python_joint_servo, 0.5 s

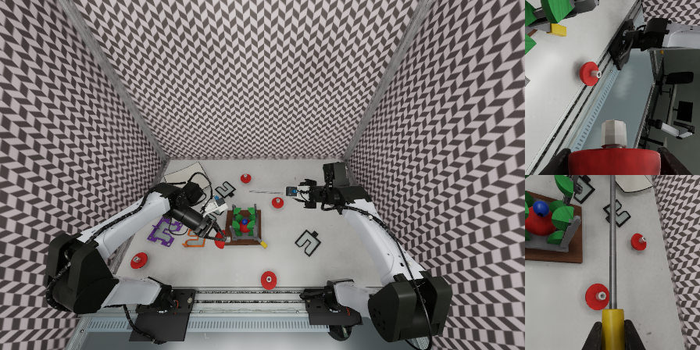R joints 6 76 65 -42 -39 -79, 322 -164 237, 41 68 -60, 86 -7 51, 15. L joints -20 85 64 -76 59 16, 164 92 206, -37 -79 -49, -33 -39 86, 62. Camera -45 -55 799, 63 1 -77, 0 -100 -1
right.servo_j([0.103, 1.323, 1.142, -0.730, -0.680, -1.383])
right.gripper.move(0.015)
left.servo_j([-0.354, 1.487, 1.113, -1.323, 1.030, 0.278])
left.gripper.move(0.062)

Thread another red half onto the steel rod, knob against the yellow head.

right.servo_j([0.238, 1.367, 1.227, -0.855, -0.800, -1.627])
right.gripper.move(0.000)
left.servo_j([-0.154, 1.404, 1.077, -1.236, 1.234, 0.508])
left.gripper.move(0.049)
